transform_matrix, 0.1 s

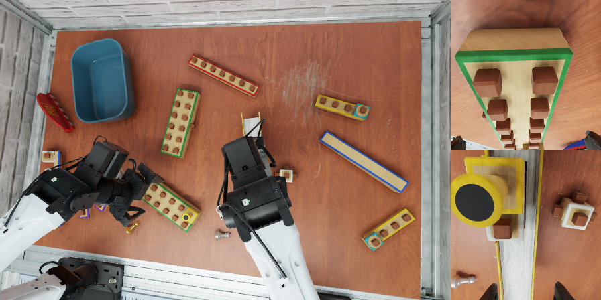R 277 -169 118, -1 1 -100, 15 -99 -1, 46. L 242 121 65, -15 -30 -94, 87 -49 2, 93. Camera 318 -181 696, 9 17 -98, 7 -98 -17
right matrix: 0.989 0.151 -0.005 0.277 0.151 -0.988 0.007 -0.169 -0.004 -0.008 -1.000 0.118; gripper: 0.046
left matrix: 0.464 0.874 -0.146 0.242 0.819 -0.486 -0.304 0.121 -0.336 0.022 -0.941 0.065; gripper: 0.093

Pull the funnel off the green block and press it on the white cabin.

right matrix: 0.988 0.152 -0.005 0.277 0.152 -0.988 0.007 -0.169 -0.004 -0.008 -1.000 0.118; gripper: 0.047
left matrix: 0.452 0.877 -0.163 0.236 0.827 -0.481 -0.292 0.121 -0.334 -0.002 -0.942 0.057
